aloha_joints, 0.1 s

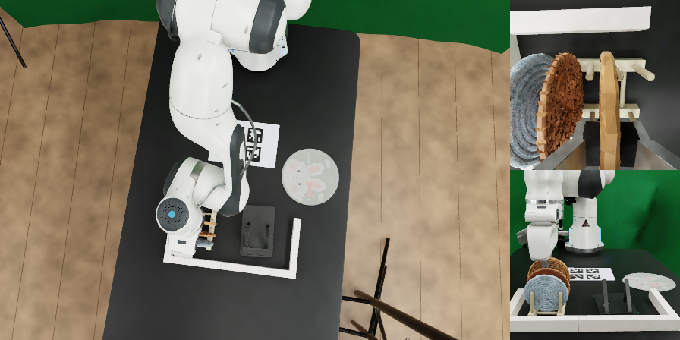R joints -13 25 -2 -124 4 151 -59, 543 -148 114, -1 0 -100, -100 10 1, 9. Camera 582 24 1242, -17 -1 -99, -5 100 0
[-0.228, 0.441, -0.032, -2.167, 0.062, 2.628, -1.032, 0.11]

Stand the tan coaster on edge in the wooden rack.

[-0.238, 0.470, -0.023, -2.156, 0.074, 2.647, -1.045, 0.00]
